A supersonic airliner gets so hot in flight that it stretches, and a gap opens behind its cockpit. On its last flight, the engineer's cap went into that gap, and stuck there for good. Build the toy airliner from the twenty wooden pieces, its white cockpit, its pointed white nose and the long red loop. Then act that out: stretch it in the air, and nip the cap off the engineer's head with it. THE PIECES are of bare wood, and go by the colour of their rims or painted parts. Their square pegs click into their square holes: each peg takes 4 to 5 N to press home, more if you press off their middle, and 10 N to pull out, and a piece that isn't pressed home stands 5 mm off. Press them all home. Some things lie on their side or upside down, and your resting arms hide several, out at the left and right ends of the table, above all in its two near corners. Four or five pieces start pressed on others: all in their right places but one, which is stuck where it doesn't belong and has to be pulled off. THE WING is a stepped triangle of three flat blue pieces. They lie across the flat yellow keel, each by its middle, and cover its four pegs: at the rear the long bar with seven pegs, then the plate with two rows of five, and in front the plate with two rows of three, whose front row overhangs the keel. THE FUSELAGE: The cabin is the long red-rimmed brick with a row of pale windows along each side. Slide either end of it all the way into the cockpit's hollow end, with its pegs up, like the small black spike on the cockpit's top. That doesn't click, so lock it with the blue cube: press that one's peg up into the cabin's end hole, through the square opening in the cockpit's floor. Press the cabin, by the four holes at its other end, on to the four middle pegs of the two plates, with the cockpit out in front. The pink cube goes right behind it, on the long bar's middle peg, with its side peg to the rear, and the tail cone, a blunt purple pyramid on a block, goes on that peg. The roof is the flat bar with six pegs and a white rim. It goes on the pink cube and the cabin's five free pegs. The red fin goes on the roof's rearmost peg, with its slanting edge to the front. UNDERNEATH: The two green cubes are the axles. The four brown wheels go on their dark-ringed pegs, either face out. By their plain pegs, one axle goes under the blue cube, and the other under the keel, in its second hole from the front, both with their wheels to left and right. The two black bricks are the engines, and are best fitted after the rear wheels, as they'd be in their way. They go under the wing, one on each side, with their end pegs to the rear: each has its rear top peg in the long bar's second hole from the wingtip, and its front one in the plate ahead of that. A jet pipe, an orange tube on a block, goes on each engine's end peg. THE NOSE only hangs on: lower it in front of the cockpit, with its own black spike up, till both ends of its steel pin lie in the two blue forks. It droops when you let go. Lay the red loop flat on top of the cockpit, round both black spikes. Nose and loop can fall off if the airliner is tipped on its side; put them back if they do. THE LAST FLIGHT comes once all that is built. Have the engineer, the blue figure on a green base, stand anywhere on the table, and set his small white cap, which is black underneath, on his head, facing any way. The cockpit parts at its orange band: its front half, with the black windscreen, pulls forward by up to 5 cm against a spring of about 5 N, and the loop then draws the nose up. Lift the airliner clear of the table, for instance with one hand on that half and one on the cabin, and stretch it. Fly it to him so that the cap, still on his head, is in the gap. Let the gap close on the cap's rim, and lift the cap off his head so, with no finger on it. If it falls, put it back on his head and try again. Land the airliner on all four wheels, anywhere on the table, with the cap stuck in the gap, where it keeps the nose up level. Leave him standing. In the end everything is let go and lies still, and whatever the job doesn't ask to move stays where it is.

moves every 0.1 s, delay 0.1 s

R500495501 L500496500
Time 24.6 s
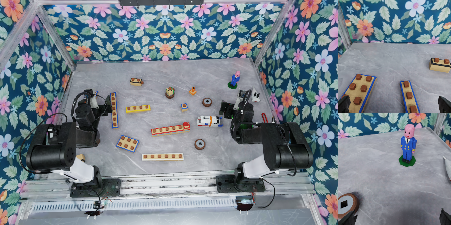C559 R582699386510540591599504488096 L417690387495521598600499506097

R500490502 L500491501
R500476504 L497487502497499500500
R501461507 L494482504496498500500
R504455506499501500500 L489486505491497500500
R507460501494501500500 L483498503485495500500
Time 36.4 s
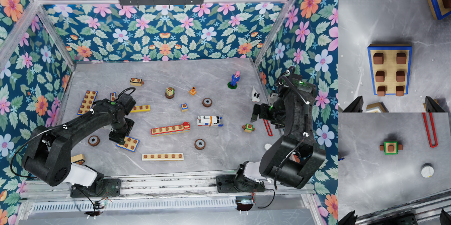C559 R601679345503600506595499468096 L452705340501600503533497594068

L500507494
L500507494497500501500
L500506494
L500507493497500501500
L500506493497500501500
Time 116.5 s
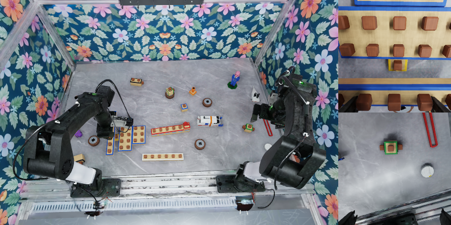C559 R601679345503600506595499468096 L434703348499600501506501400077

L501506498
L501506498500501499490
L501507497
L501507498
L501505499
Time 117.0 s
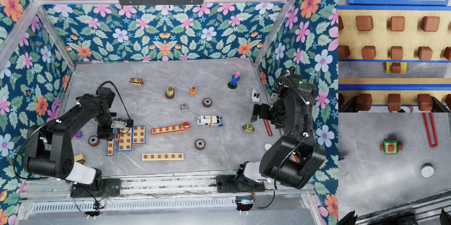C559 R601679345503600506595499468096 L434705347499600500506500400077

L501503499
L501502500
L501502499
L501502499
L501501498
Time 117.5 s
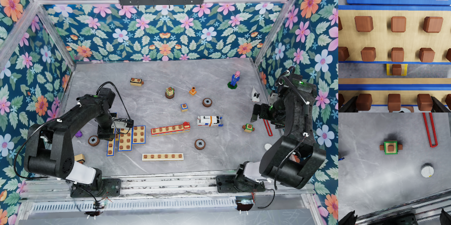C559 R601679345503600506595499468096 L434706347499600500506500400077

L501501498
L502501498
L501501498
L501501498
L501501498
L501501498
L501501498
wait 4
L502499500
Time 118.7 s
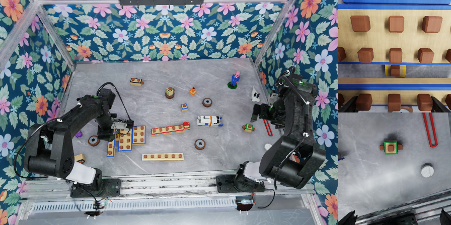C559 R601679345503600506595499468096 L434707347499600500506500400077

L502498500
L501498501
L500498501
L500498501
L501498500
L501498500
L501498500
L500498501
L501498501
L503499502
L505501502500502499490
L505502502
L505502502
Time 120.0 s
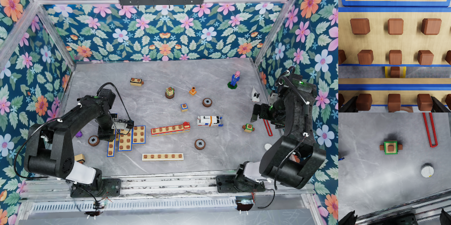C559 R601679345503600506595499468096 L435707347500600500505500400077

L505503502
L505504501
L505505501
L504505501
L503505500
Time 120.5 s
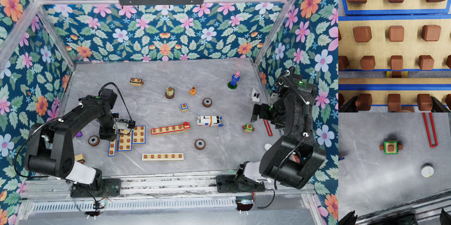C559 R601679345503600506595499468096 L436707348500600501503501400077

L502505499
L502505499
L502504499
L502504499
L501503499
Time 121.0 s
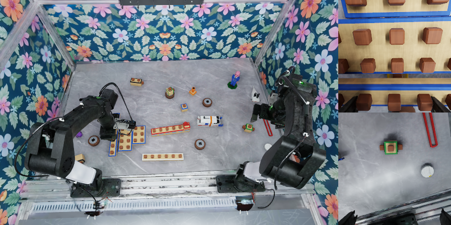C559 R601679345503600506595499468096 L437708348500600501503501400077

L501503499
L501503499
L501503499
L501503499
L501503499
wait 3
L500500499
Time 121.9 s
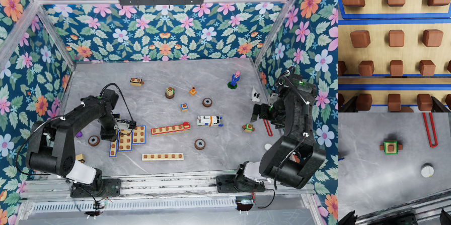C559 R601679345503600506595499468096 L437709347500600500504500400077

L501501497
L500501497
L500500498
hold
L500499501
hold
L500500501
hold
L500501500
hold
L500501500
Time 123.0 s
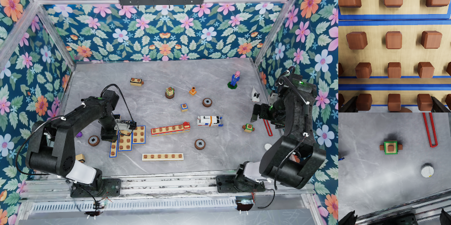C559 R601679345503600506595499468096 L437710347500600499504499400077

L500501500
L500502500
L500502500
L500502500
L500502500
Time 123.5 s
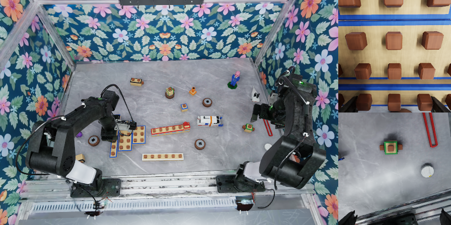C559 R601679345503600506595499468096 L437710347500600500504500400077

L500503499
L500503499
L500503500
L500502500
hold
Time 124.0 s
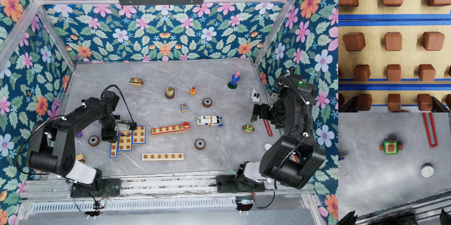C559 R601679345503600506595499468096 L437711347500600500504500400077

hold
hold
L499505498499500501490
L499508496498500501490
L499508496
L498508495
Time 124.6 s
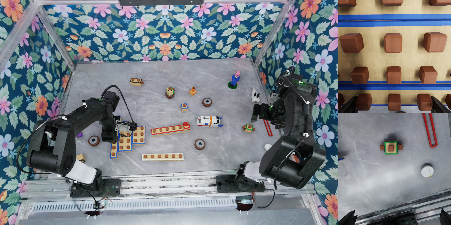C559 R601679345503600506595499468096 L437712347500600500504500400077

L498510493497500501490
L498512492496500501490
L498510492496500501490
L497511490495500502490
L496513488494500502490
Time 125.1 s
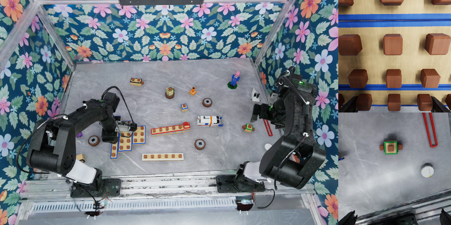C559 R601679345503600506595499468096 L437713347500600500504500400077

L496513488493500502490
L496513488494500502490
L497513488494500502490
L496513488494500502490
L496513488494500502490
L496513488493500502490
L496513488494500502490
L496513488494500502490
L496513488494500502490
L497510491495500501490
L498507494497500501490
L499503498498500501490
L500500501500500500490
L500500500500500500520
L500500500500500500520
L500501500500500500518
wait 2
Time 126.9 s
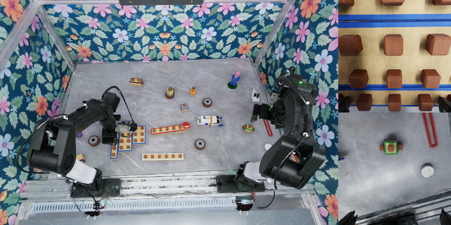C559 R601679345503600506595499468096 L437713347500600500504500400096

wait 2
L500492502501500500500
L501483505504500499500
L499477504503499498500
L496471505503498496500
L488471504502495494478
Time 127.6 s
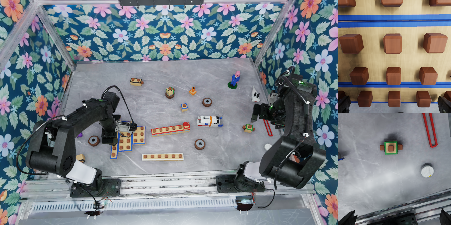C559 R601679345503600506595499468096 L437711347501600501504501400096

L480476501500492492478
L472487496500489489488
L469495494501487486500
L468498493503486485500
L470499492504486484500
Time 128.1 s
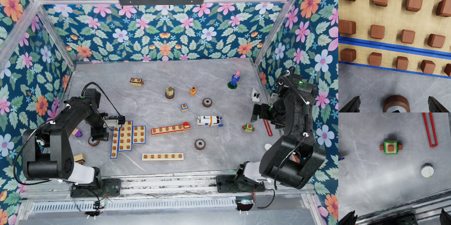C559 R601679345503600506595499468096 L427707346512599502523499403074

L473497495507487484500
L474495496510487484500
L475494496512487485500
L476493496514487487500
L486492499512493491500
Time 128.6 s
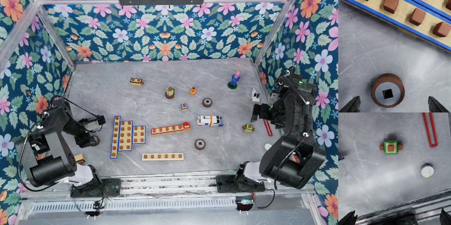C559 R601679345503600506595499468096 L413708341529595512548496412074

L488492500512494493500
L488493501512493494500
L488494499511493494500
L491498499509494495500
L496500500506496496500
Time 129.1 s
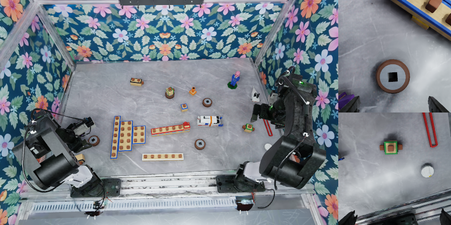C559 R601679345503600506595499468096 L407709339535590525560499420074

L498502500504497496500
L498502501503498497500
L499503502503498498500
L501505503503499498500
L501503503503499499500
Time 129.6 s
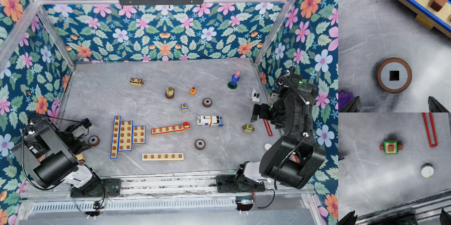C559 R601679345503600506595499468096 L406710338537588529563499423074

L501502503503499499500
L501501504
L501500503
L501499503
L501499502
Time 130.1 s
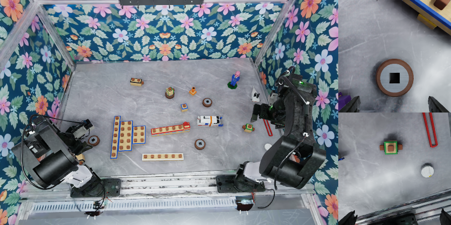C559 R601679345503600506595499468096 L406712339537588531564500423074

L501499502
L501498501
L501498501
L501498501
L501498501
L501498501
L502498501
L502498501
L501498501
L501498501
L501498501
L501498501
L501498501
L502498501
L502498501
L502498501
L501498501
L501498501
L501498501
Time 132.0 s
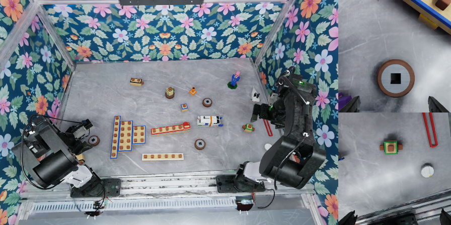C559 R601679345503600506595499468096 L406712339536588531564501423074

L501498501
L501498501
L506505503500500498500
L510510504500499497500
L510512504499499497500
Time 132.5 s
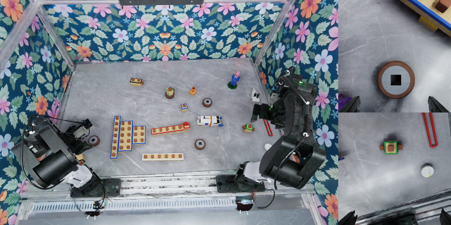C559 R601679345503600506595499468096 L407712340538587532564500423074

L508512505
L504510507
L502509506
L500508506502499502500
L497506507502499503500
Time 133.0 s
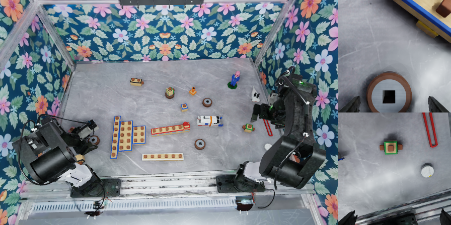C559 R601679345503600506595499468096 L410717340540586531565497424074

L498506506502500503500
L499507506
L499507503
L499506503
L499505502
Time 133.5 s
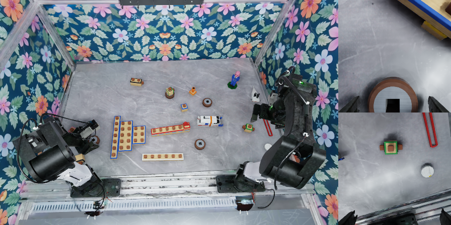C559 R601679345503600506595499468096 L411719342539586532565500424074

L499504502
L499504501
L498503501
L499502500
L499502500
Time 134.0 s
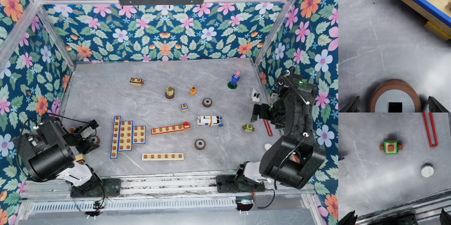C559 R601679345503600506595499468096 L411720343538586533565500424074

L499502500
L499502500
L499502499
L499502499
L499502499
L499502500
L498502500
L498501500
L498501499
L499501499
L499501499
L498501499
L498501499
L498501499
L498501499
L499501499
L499501499
hold
L499501499
L498501499
L498501500
hold
L499501500500500501460
L499501500500500501460
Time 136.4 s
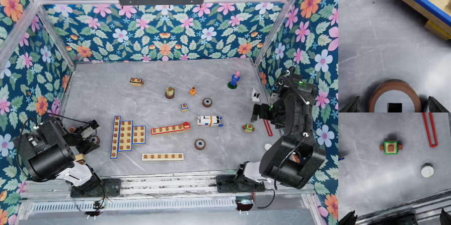C559 R601679345503600506595499468096 L411720343538587533565500424065

L499501500500500501460
L499501500500500501460
L499501500500500501460
L499501500500500501460
hold
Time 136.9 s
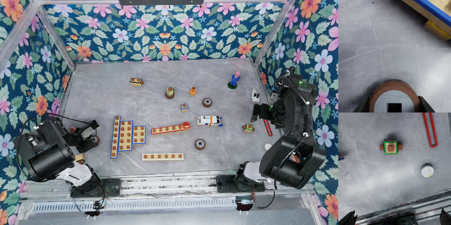C559 R601679345503600506595499468096 L411720343538587533565500424052

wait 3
L497493502501500502490
L495485506503500503490
L495476507503500503490
L498468507
L502461511500500501490
L506459512498500501490
L516468519494501500490
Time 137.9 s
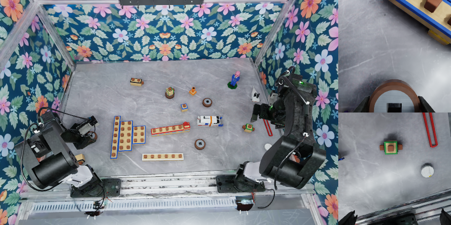C559 R601679345503600506595499468096 L410712346534587535564506423052

L522477524491501498490
L519487518491499498490
L517492521493497499490
L519493524496497500490
L522490534499498501490
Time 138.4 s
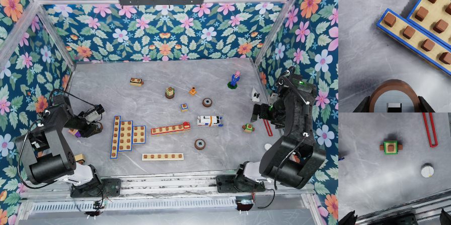C559 R601679345503600506595499468096 L418706354535590527560500420052

L516490531
L517489531502497501490
L522489530502497501490
L529488534502498501490
L522490527
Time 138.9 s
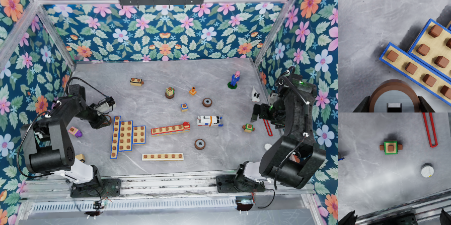C559 R601679345503600506595499468096 L428704364535591524558499419052

L521490526502497500490
L525490525502497500490
L533488529503498500490
L526489524503498500490
L525488523503497499490
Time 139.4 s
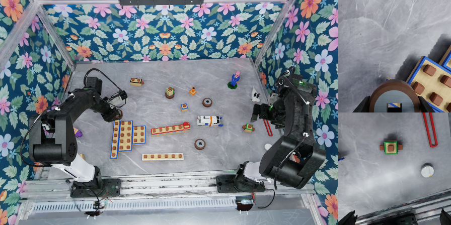C559 R601679345503600506595499468096 L441703371534591523556500417051

L527488523503497499490
L534488527504498499490
L540486529503499499490
L539485530502498499490
L531485528501497499490
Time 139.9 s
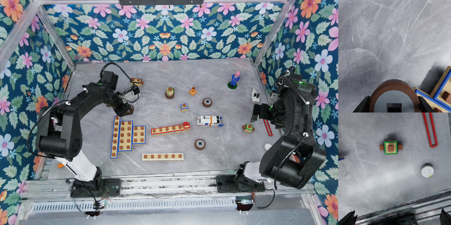C559 R601679345503600506595499468096 L454701378535591523555500416051

L528485529
L526486530500498499490
L527485534
L528486533500499499490
L529487532500500499490
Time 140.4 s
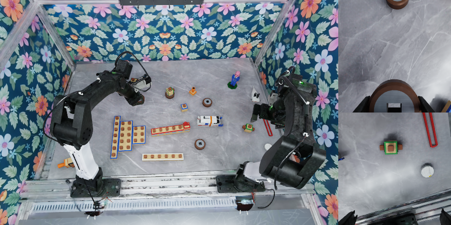C559 R601679345503600506595499468096 L467696390536590525555501417051

L530488530
L532491528500500499490
L534492526
L534494525500500499490
L535496524500500499490
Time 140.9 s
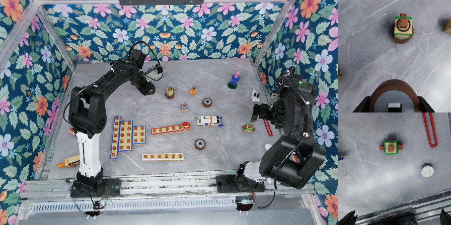C559 R601679345503600506595499468096 L480693402538589525553501416051

L536498521499500498490
L536499519
L534503514499500499490
L529506509
L522508505499500500490
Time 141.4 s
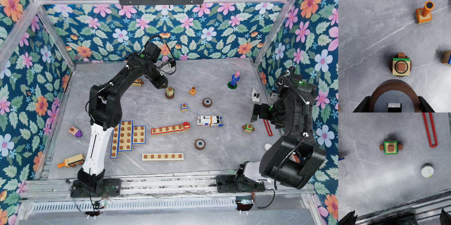C559 R601679345503600506595499468096 L496693411540588525552501414051

L516506506
L512506507500500499490
L509505508
L508506507501500498490
L507504506
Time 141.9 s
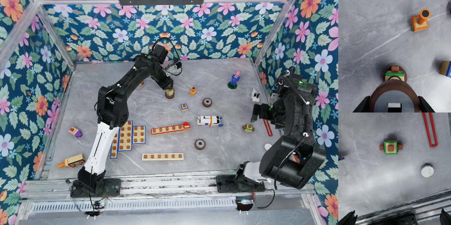C559 R601679345503600506595499468096 L502697412540588524551500414051

L506505505
L506507505
L505509505
L504508505
L505505505
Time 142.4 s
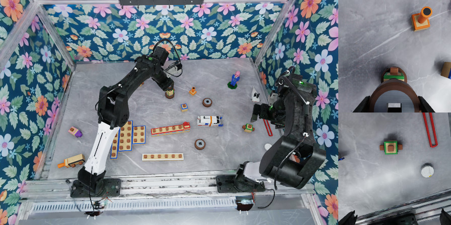C559 R601679345503600506595499468096 L502699412540588523551499414051

L505503505502500498490
L504502505
L504500505
L504499505
L504499505
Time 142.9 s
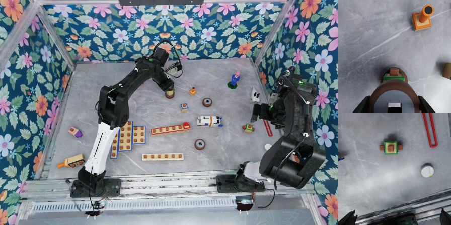C559 R601679345503600506595499468096 L502700412541588524551500414051

L504499504
L503499504
L503499504
L503499504
L503499504
L503499504
L503499504
L503499503
L502500502
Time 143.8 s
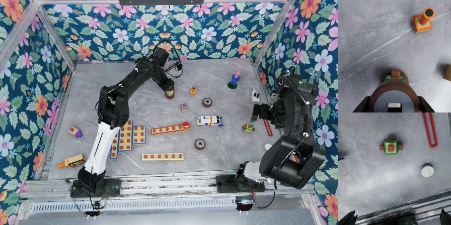C559 R601679345503600506595499468096 L503700413541588525551500414051

L502500502
L502500502
L502500502
L502500502
L502500502
L502500502
L502500502
L502500502
L502500502
L502500502
L502500502
L502500502
L502500502
L503502502500502498490
L504505502500504498490
L504505502500503498490
L502504502501503499490
L502500503501502499490
L501499502
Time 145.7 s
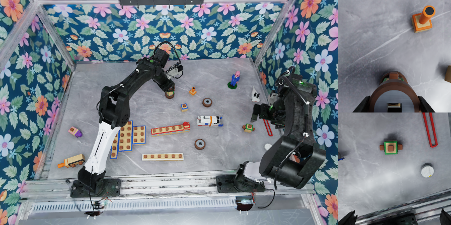C559 R601679345503600506595499468096 L504702413542588523550499414051

L501500502
L501500501
hold
hold
hold
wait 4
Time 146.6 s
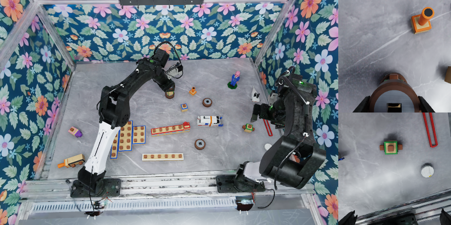C559 R601679345503600506595499468096 L504703413543587523549499413051

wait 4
L499499501
L499499502
hold
hold
hold
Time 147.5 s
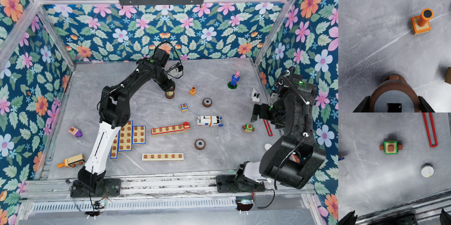C559 R601679345503600506595499468096 L504702413543587523548499413051

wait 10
L499501499
L498501500
L498501500
L498501500
L498501500
L498502500
L498501500
L498501500
L498501500
L498501500
L498501500
L498501500
L498501500
L498501500
L498501500
L499502500
L499502499
hold
hold
hold
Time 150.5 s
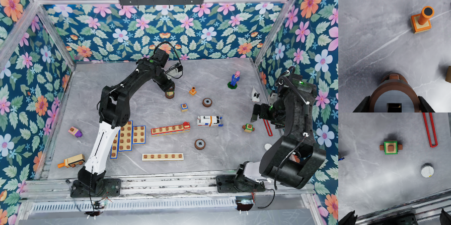C559 R601679345503600506595499468096 L504703413543587523548499412051

hold
L500503500
L499507499499500501490
L499510499
L499513498497500502490
L498516498497500502490
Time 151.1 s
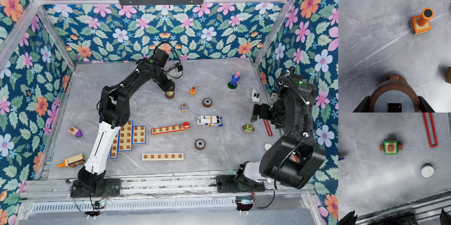C559 R601679345503600506595499468096 L504703413544587523548499412051

L498519497496500503490
L498522497496500503490
L498525496495500503490
L498528496495500504490
L497531496494500504490
L497531496494500504490
L498530496494500504490
L498519497496500503490
L499507498498500502490
L498508497
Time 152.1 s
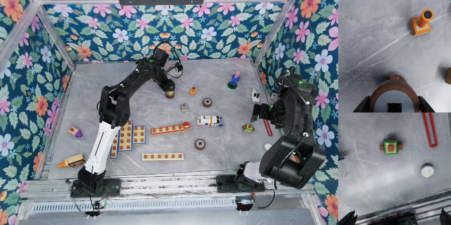C559 R601679345503600506595499468096 L504703414545586523548498412051

L498508497498500503490
L498508497498500503490
L498508498498500502490
L498508497498500502490
L498508498
L498508498
L498508497498499502490
L498508498498499502490
L498508497498499502490
L499506498499500502490
L499504498499500501490
L498506497
L498509496498500501490
L497511495497500502490
L497513495497500502490
L497515494496500503490
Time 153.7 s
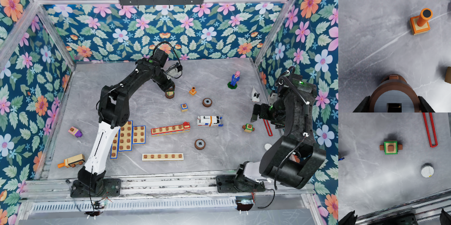C559 R601679345503600506595499468096 L504703413545586523548498412051

L496516493496500503490
L496516493496500503490
L497516493496500503490
L498512496497500503490
L499507498498500502490
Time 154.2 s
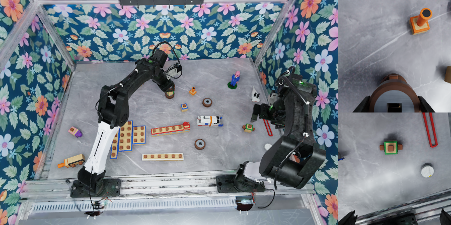C559 R601679345503600506595499468096 L504703413546586522547498412051

L499507498
L500507498
L500507498498500502490
L499507498498500503490
L499507498498500503490
L500507498
L500505499
L501502501
L501502500
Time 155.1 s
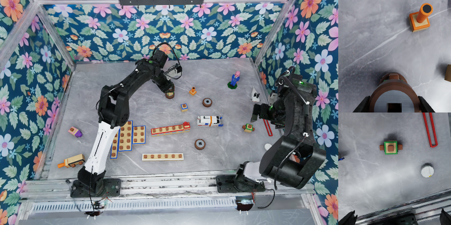C559 R601679345503600506595499468096 L504704412545587521547497412051

L501502500
L501502500
L500502500
L500502500
L501502500
L500502500
L501502500
L501502500
L500502500
L500502500
L501502500
L501502500
L500502500
L501502500
L501502500
L501502500
L498510498499499503490
L496519495498499505490
L493528493496499506490
L490534489494498508490
L490532489494498508490
